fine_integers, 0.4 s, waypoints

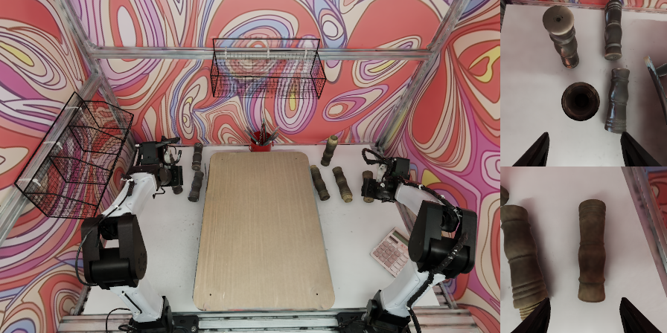R 429 -415 79, 54 -10 -84, -25 -97 -5, 67. L 452 333 147, 58 4 -81, 8 -100 1, 66. Camera -112 61 894, 63 -2 -78, -2 -100 1
42871,-41453,7861,29583,-3900,8926,6667,45230,33286,14689,-29703,-1264,-9606,6608

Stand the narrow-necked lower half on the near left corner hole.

42966,-42265,6781,30458,-4079,7415,6604,45351,33519,15027,-29679,-1162,-9598,6571
